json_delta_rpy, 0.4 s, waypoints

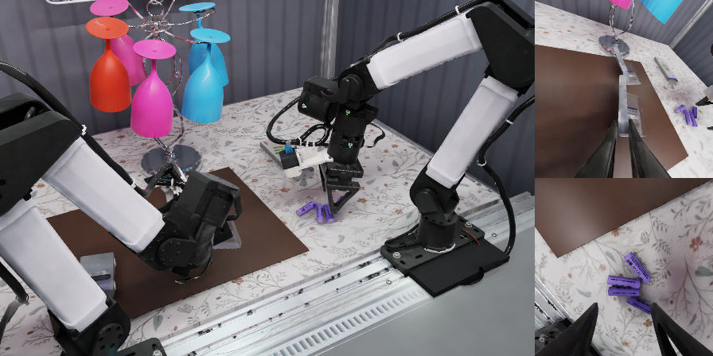R 173 -198 47, 6 15 -99, 91 -41 -1, 67. L 187 71 76, 82 -37 -44, -23 -91 34, 13. Camera -498 322 621, 74 -42 -54, -49 -87 0

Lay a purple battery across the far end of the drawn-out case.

{"right": {"rotation": {"roll": 0.0, "pitch": -0.1, "yaw": 0.1}, "grip": 0.72}, "left": {"position": {"x": -1.9, "y": 5.2, "z": -8.3}, "rotation": {"roll": 1.8, "pitch": 0.2, "yaw": -0.1}, "grip": 0.27}}
